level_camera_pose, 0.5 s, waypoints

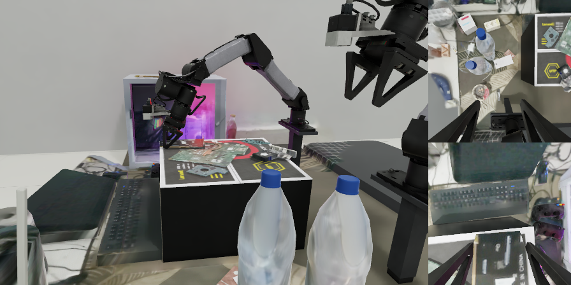R -155 278 943, -40 92 -2, -7 -1 100, 85. L 253 59 491, -41 91 -6, -16 -1 99, 68. Camera 507, 0 29 96, 100 -1 0
R461569486460592498493499600085 L563515373459591494484499599068

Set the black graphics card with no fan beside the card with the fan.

R467551481460592497493500600044 L563515373459591494484499599069
